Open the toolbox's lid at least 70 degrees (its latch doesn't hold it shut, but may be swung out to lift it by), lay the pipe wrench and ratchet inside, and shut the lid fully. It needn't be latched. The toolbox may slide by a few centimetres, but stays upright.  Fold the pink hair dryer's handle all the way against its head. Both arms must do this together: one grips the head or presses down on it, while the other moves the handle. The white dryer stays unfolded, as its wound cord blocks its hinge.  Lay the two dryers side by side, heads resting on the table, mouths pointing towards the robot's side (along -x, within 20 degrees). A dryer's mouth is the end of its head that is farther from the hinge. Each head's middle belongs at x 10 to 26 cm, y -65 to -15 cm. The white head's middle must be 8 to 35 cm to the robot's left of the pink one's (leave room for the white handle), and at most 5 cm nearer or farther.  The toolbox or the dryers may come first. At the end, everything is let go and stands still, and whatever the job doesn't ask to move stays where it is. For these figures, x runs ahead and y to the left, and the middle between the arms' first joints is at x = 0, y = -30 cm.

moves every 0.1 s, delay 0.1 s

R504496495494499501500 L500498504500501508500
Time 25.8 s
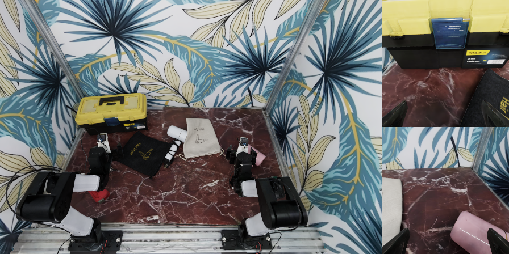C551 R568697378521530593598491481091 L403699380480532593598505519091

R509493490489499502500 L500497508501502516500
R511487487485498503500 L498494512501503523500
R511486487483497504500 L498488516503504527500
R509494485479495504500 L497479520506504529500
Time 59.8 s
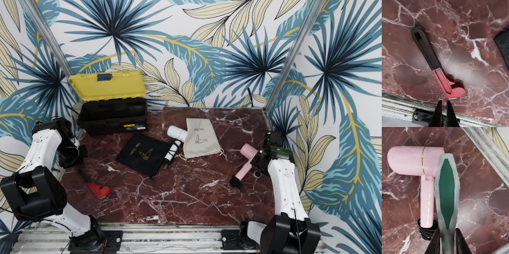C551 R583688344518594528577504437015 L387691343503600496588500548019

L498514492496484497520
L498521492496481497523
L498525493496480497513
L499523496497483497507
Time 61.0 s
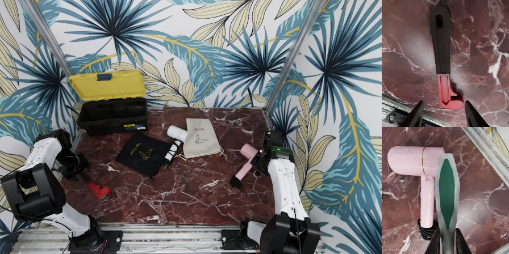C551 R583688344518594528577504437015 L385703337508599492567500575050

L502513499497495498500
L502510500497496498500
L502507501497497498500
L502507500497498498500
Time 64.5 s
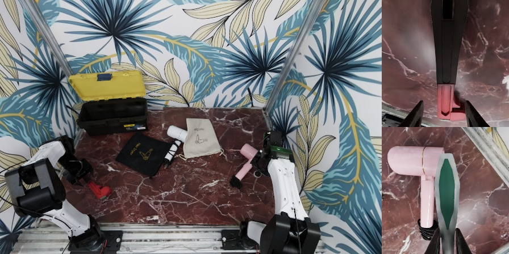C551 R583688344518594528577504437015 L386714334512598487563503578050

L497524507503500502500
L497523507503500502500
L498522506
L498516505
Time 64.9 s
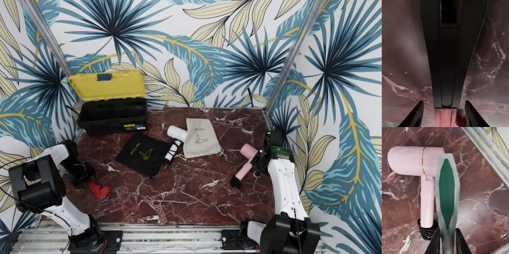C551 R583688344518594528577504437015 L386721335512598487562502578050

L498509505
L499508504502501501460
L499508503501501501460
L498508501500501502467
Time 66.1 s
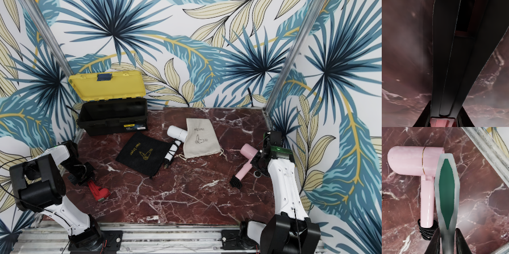C551 R583687344518594528577504437015 L386720336513599489562501578028

L498441501501502502490
L499449499501502502490
L502464494
L504481489
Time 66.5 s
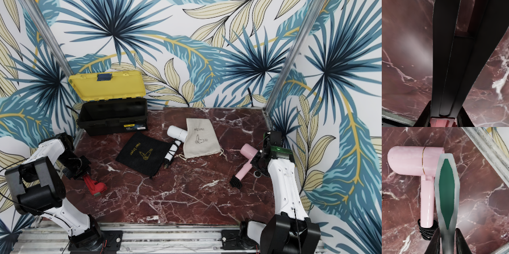C551 R583687344518594528577504437015 L385709339511599492562500578028

L504487489
L502488493
L501488496
L501488496
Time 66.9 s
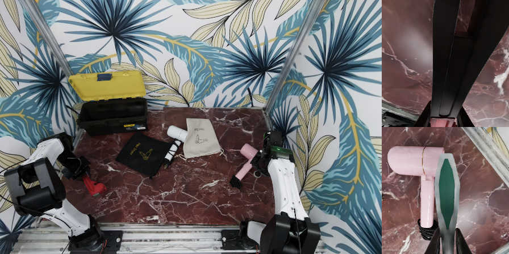C551 R583687344518594528577504437015 L385709337512599489562501578028

L501488496
L501488497
L501488497
L501488497
L501488497
L501488497
L501489497
L500490499502501502490
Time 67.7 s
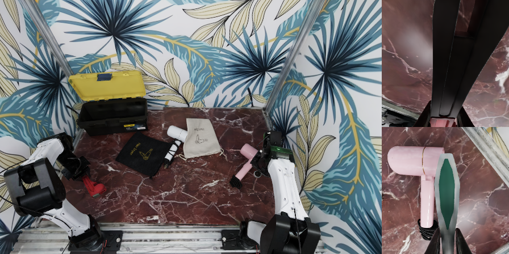C551 R583687344518594528577504437015 L386707336512599488562502578028

L500493501
L500497502
L499498502
L499498502
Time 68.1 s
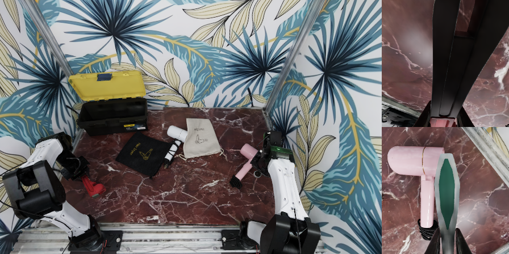C551 R583687344518594528577504437015 L386706336511599489562502578028

L499498503
L500498503
L500498503
L500498503
L499498503
L499498503
L499498502
R494496501502494499490 L502489508504509502490
R489491501503489497490 L504479515506516503490
R479486504505482495490 L505470520508523505490
R473482506507478493490 L506465522509526506490
R470482507509476492490 L506466519508527506490
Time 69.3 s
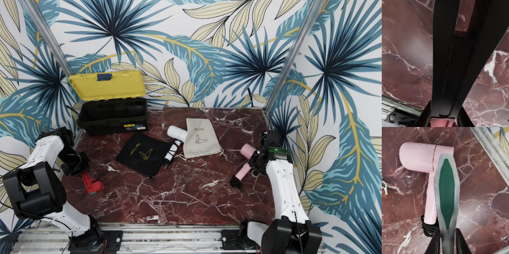C551 R577685345516593534586504449015 L387699341506600494575499566028

R471483508509476491490 L506467517507527506490
R471486509509476490490 L505467517507527506490
R470489510509477489490 L505467519507528506490
R470491510510477489490 L504467520508528507490
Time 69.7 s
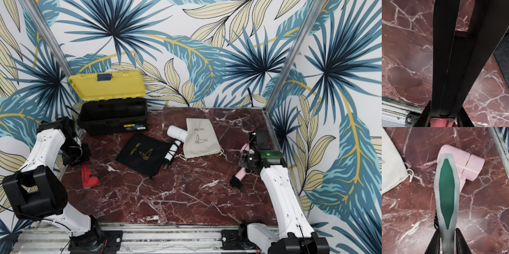C551 R565679348511588546597501475015 L390689347501600499589500545028

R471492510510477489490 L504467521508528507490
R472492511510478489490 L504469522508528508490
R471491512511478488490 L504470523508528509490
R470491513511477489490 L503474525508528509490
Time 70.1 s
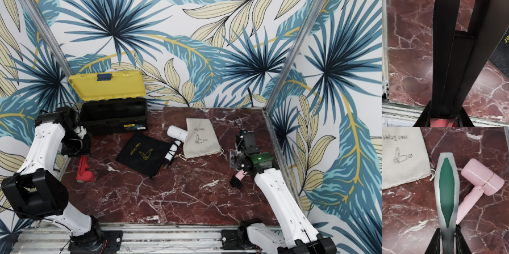C551 R554676351505582556600494500000 L392678352496600507598503519028

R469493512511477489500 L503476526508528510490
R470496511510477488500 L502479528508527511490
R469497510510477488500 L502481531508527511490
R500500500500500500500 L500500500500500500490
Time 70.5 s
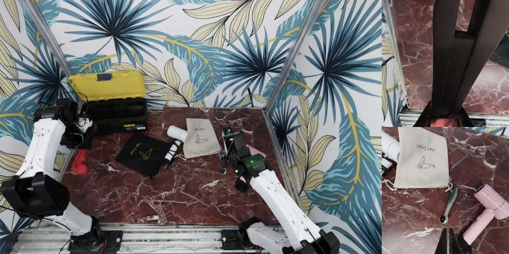C551 R542672355496575566596484524000 L395670356492598515599509493028

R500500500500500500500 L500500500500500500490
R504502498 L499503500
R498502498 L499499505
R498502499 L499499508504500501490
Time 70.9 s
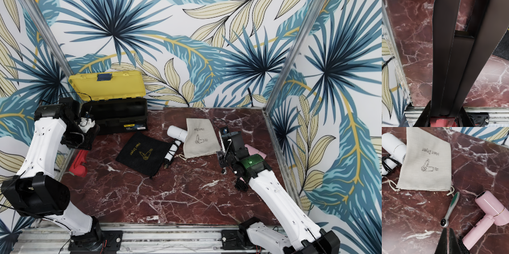C551 R542671355497575566596483524000 L395671354493599510599508492028

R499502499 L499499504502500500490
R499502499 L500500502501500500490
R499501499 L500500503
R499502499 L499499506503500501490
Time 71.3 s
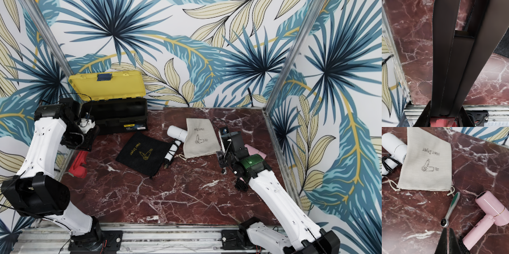C551 R542671355496575566596483524000 L396671352493599508599508492028

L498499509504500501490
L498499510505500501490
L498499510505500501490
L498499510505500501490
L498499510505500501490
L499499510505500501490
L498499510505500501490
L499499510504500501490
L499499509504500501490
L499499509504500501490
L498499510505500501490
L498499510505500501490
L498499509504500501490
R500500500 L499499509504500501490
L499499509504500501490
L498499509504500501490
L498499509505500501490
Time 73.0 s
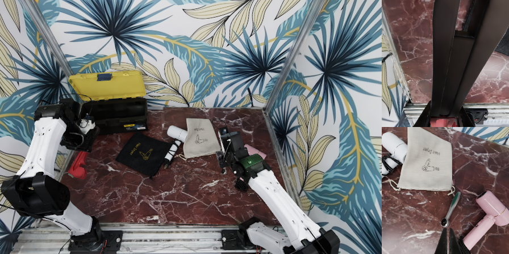C551 R542672355496575566596483524000 L396671352493599507599507492028

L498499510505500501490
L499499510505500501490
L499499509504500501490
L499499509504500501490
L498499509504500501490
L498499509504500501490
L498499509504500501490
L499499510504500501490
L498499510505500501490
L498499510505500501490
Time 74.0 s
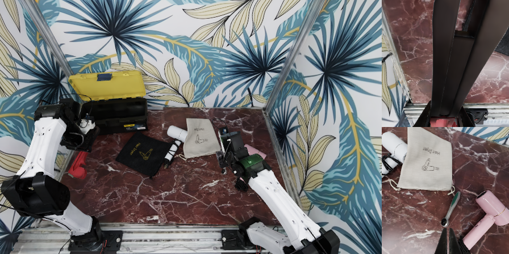C551 R542672355496575566596483524000 L396671352493599507599507492028

L498499510505500501490
L499499509504500501490
R502509504496505498514 L498500517506503502490
R504519508492511497512 L496502525509506504490
R506528511488516495521 L494503532511509506490
R509531510487519493512 L492505537512511507490
R511531509488521492516 L496500537511516509490
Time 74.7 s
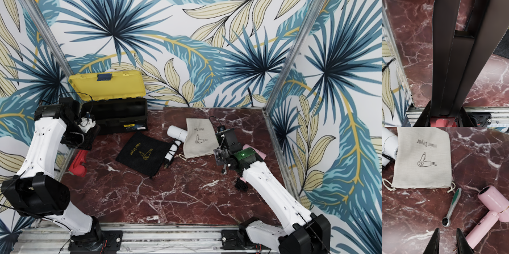C551 R541679358505582557597483516024 L395670356491599514599510487028

R513529509489521492510 L499493537511521511490
R514532509489522491510 L501489537510524512490
R515535508489522489505 L501484540511526513490
R516538508490522487500 L500482542512526514490
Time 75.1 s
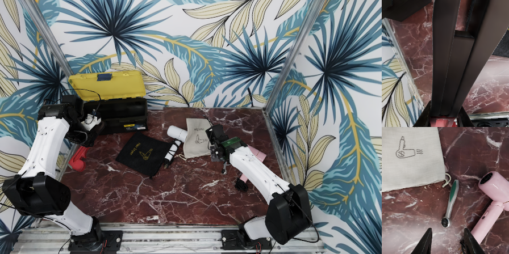C551 R542689363521588543597477500038 L397668361488597521593518468028

R517540507490521486500 L500482542512527514490
R516539507491521485500 L501482542512527515490
R516539508492521484500 L500482544512527515490
R515525503495515487500 L500481547513527515490
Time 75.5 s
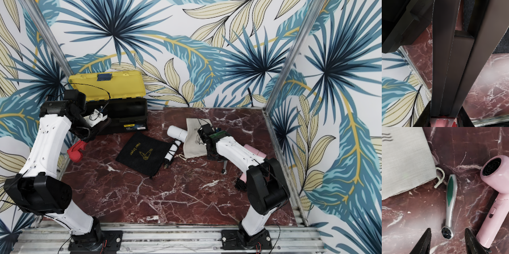C551 R544703367537589527593466484038 L398664367486594530579529446028

R514512498497509490500 L499481549513526515490
R513499493499505493500 L497481553514526516490
R512496495499503494500 L496482556514526517490
R511497495499502494500 L493482563516525517490
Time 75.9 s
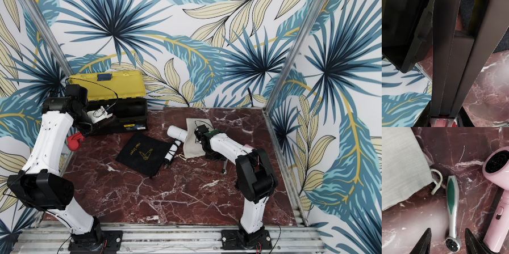C551 R545707368542588524590463478038 L399661375485592537560538430028

R510498495499501494500 L491481569518524518490
R510498494498501494500 L492482560517518514490
R510498494498500494500 L491480562520513512490
R510498494498500494500 L491476564523509511490
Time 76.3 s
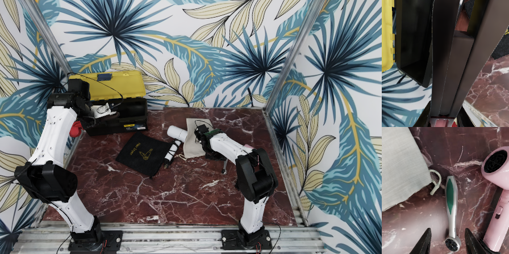C551 R545706368542588524590463477038 L398661386485588545541547422028

R510499495498500494500 L490473571526508510490
R510499495498500495500 L490473563524505508490
R510499495498500495500 L489471565526503507490
R510499495498500495500 L488467567528502506490
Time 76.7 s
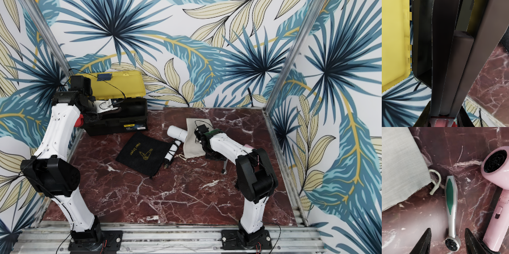C551 R545706368542587524590463477038 L397660397484583554533556424028

R510499495498500495500 L487464573531501506490
R510499495498500495500 L487465564529500505490
R509499495498500495500 L488464565530500505490
R507499495498500496500 L488461566531500504490
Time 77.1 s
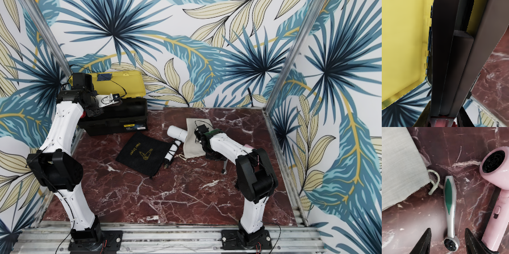C551 R546706368544587524589461477038 L395659409483575563531565431028

R505500496499500497500 L487457573534500504490
R504500497 L488458562531500504490
R503501497 L490460549527500504490
R503501497 L492473542522500498490
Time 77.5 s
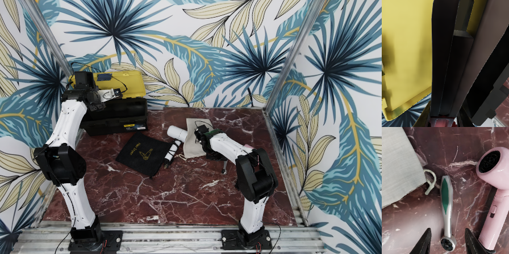C551 R546706367545586523589460477038 L393659420482568571530573438028

R503501497 L493485544519501493490
R503501497 L493493546517501491490
R503501497 L495505542513501487490
R503501497 L498511536510501485490
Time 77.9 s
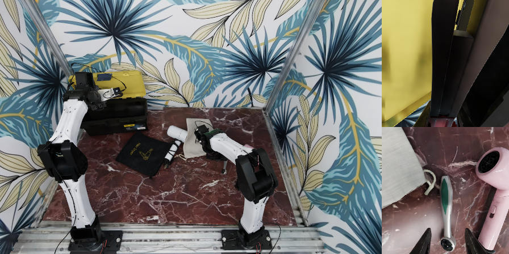C551 R546706368546586523588459477038 L392666425486569571536570438028

R503501497 L501506531510501485490
R502501497 L502507529508502484490
R501501498 L502511528507502484490
L501510528507502485490
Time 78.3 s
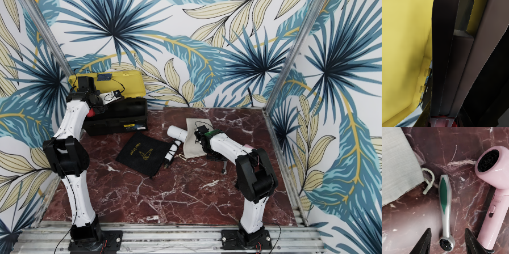C551 R547706367546586523588458478038 L392677428497575566546560434028

L502517524504502484490
L502522522502501482490
L503514521503501484490
L504517516501500484490
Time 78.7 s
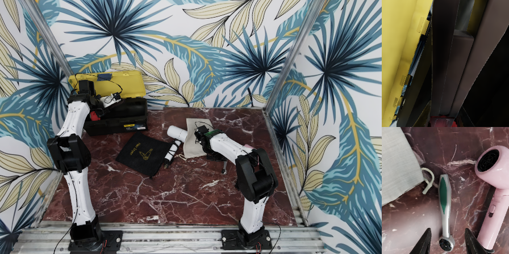C551 R547706367546586523588458478038 L392689428508580559555546430028

L505519512499500483490
L505519510499499486490
L503520509499499490490
L502514509501500493514
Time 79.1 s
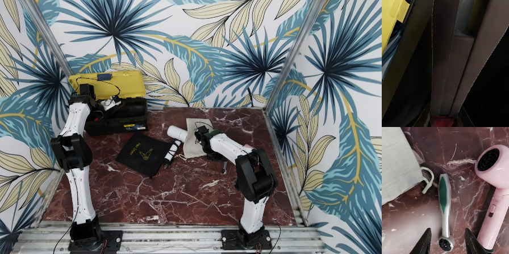C551 R547706367546586523588458478038 L393695428516583554561534429028

L502513509501500495514
L502513509501501495513
L503517507500501495500
L502519508500501496500
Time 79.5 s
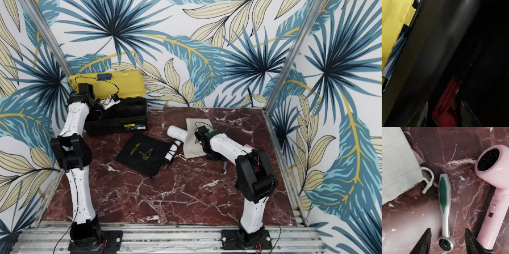C551 R547706367546586523588458478038 L393693428517582555561535429040

L501520508500500496500
L502506503502500496500
L502491499503500497500
L502488498504500497500
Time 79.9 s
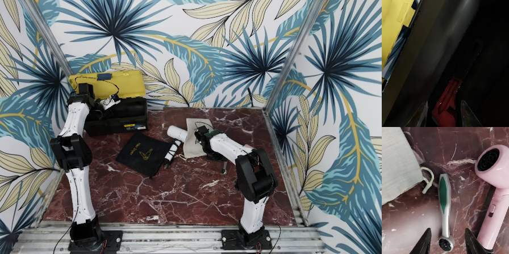C551 R547706367546586523588458478038 L393693428517582555561534429040

L502477495505500497500
L502471495506500497500
L502469496507500497500
L501478499506500497500
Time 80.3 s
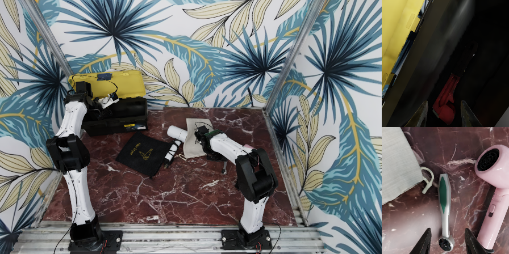C551 R547706367546586523588458478038 L394685425517580557561536430040

L501484499505500497500
L501490500504500497500
L501492500503500497500
L501490501504500497500
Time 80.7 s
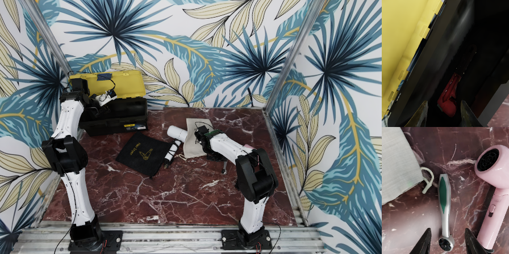C551 R547706367546586523588458478038 L394680423517579559561538431040

L501489501504500497500
L501488502504500497500
L500489502504500497500
L500490502504500497500
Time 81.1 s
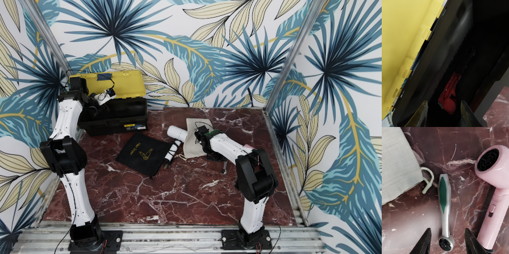C551 R547706367546586523588458478038 L394677422517579559561538431040

L500489503505500497500
L500490504505500497500
L501493505505500497500
L501498506504500497500
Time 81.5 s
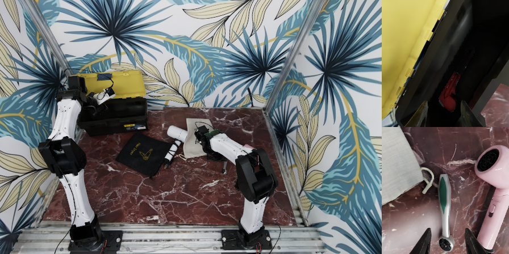C551 R547706367546586523588458478038 L394674421517578560562540432040

L500501506503500497500
L500500507504500498500
L500499508504501498500
L500499508504501498500
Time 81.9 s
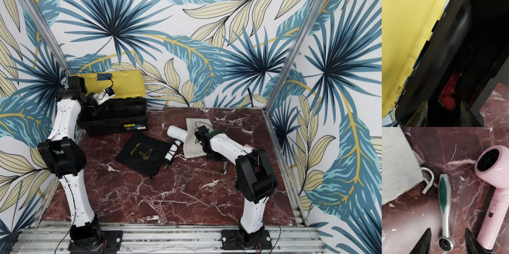C551 R547706367546586523588458478038 L394675420517578560562539432040

L500498508504500498500
L500498508504501498500
L500498508504500498500
L500498508504500498500
L500498508504500498500
L500498508504501498500
R502509496 L500498508504501498500
R504518492 L500498508504500498500
R506524491 L499498508504500498500
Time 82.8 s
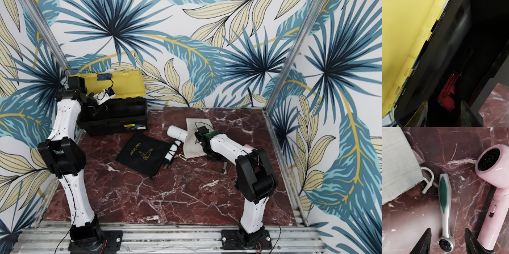C551 R548708365547586522588458478038 L395675420517578560562539431040

R506524494 L499498508504500498500
R504520500 L499498508504500498500
R504519503 L499498508504500498500
R504518504501499501489 L499498508504501498500
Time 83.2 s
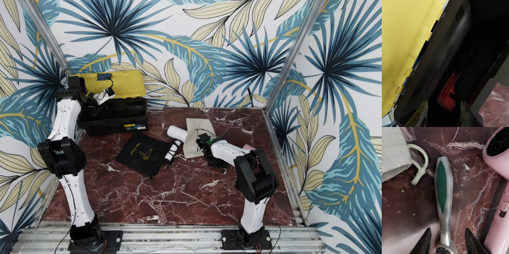C551 R550716362547586522588458477038 L395675420517578560562538432040

R504518504500498500489 L499498508504501498500
R502514503500498500494 L499498508504501498500
R501511502 L499498508504500499500
R500509501498498499473 L499498508504500499500
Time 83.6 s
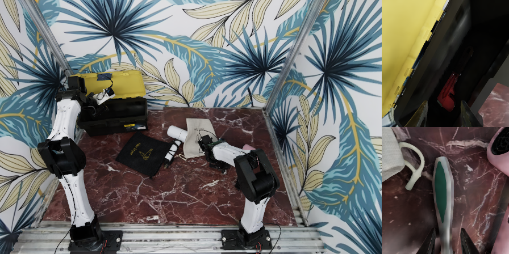C551 R551718363546586524588459476027 L394675420518578560562538432040

R500507501498498499473 L499499508504500499500
R500507500497498499486 L499499508504500499500
R500507499497498499486 L499499508504500499500
R501507499497498499486 L499499508504500499500
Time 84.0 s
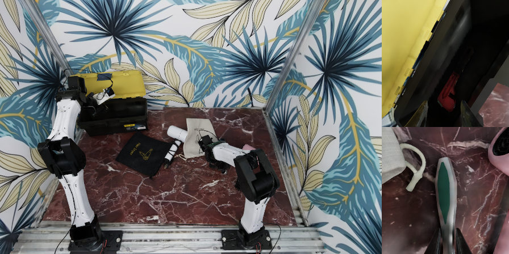C551 R551718363546586524588459476016 L394675421518578560562538432040

R500504499497498499490 L499499508504500499500
R500501499497498499490 L500499507503500499500
R500489499497499499490 L500499505
R499477500 L500500505
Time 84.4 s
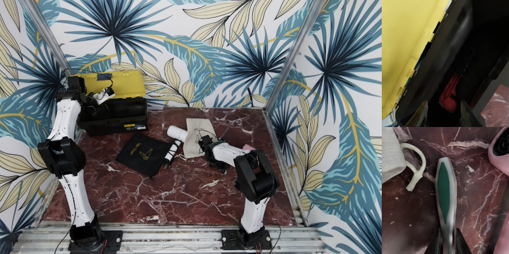C551 R551718363546586524588459477016 L394674421518577561562539432040

R499459501 L500500505
R498445504 L500500505
R499455503 L500500505
R500473500 L500500505
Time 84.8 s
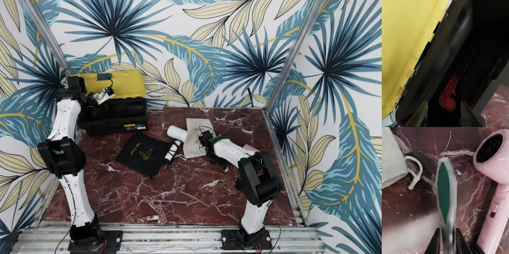C551 R551706364545586525588460476016 L394674421518577561562539432040

R502492495496498499490 L500500504
R501498496496498498490 L500501503
R499498499498498499490 L500502501
R499498501 L499503501
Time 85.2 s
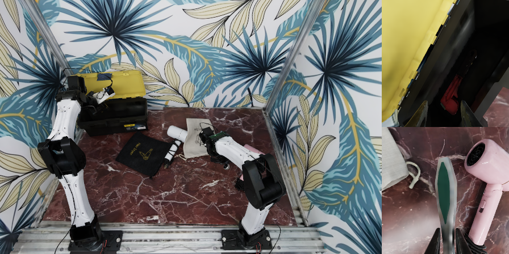C551 R551704363546586523588459477016 L394674422518576563562540433040

R500498501 L499503500
R500498501 L500503500
R499498501 L500503500
R499498501 L500502500
R499498501 L499501500
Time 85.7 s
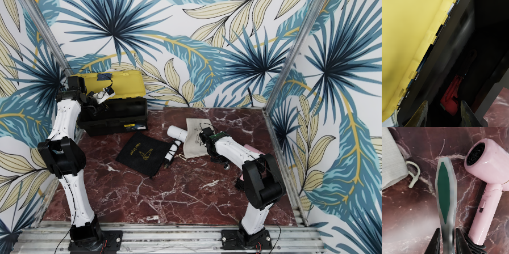C551 R551704363546586523588459477016 L394674422518576563562540433040

R500498501
R500498501
R500498502
R493485501498492501490 L503500495499501498500
R486471500498485503490 L507498489498502496500
R485468500499484504490 L508498488498502496500
R479459502500480506490 L511493484498503496500
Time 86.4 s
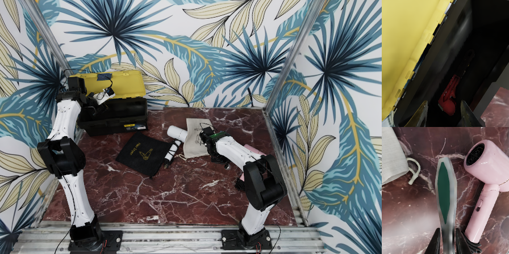C551 R551699362544586525590459484016 L395675421521577561563537432040

R475458501499477506490 L512490482498503495500
R478469500497481505490 L511491484498503496500
R476472500498478505490 L512493482497503495500
R474474500498476504490 L513495479496503494500
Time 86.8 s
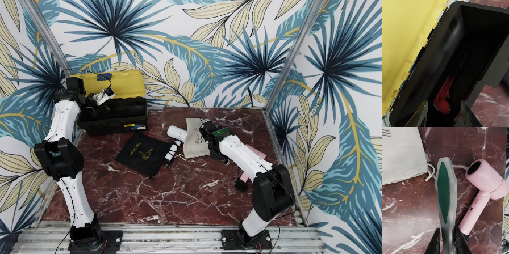C551 R546689362536588532593462500016 L398672418525575561562536430040

R469474501500472505490 L515497475495504493500
R465471504502470505490 L517495474495504493500
R464474506504469505490 L517493474495504492500
R462476509505468505490 L517493474495504492500
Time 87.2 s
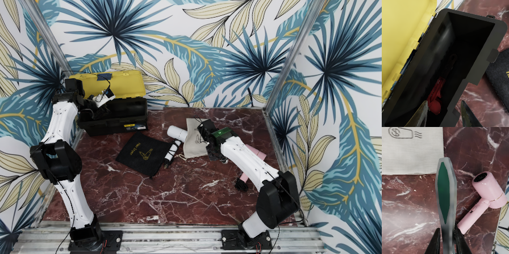C551 R539683360525589538590464524016 L402671411531576557562530427040

R461479511506468506490 L517494474494504492500
R460480512507468506490 L517496473494504492500
R458481512508468506490 L517497473494504492500
R457483512509468506490 L518497472494504492500
